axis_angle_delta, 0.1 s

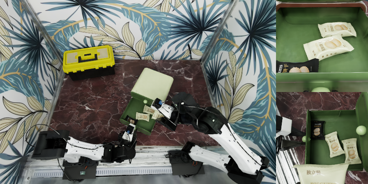R 140 -124 299, 30 58 -75, 89 -46 0, 36. L 136 1 113, 83 -43 -36, -46 -89 0, 23. Camera -111 -10 962, 50 -2 -86, -3 -100 1

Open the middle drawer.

right position: 0.0 0.0 0.0; gripper: 3.4
left position: -0.3 0.8 -0.1; rotation: 0.54 0.27 0.80 0.6; gripper: 1.7
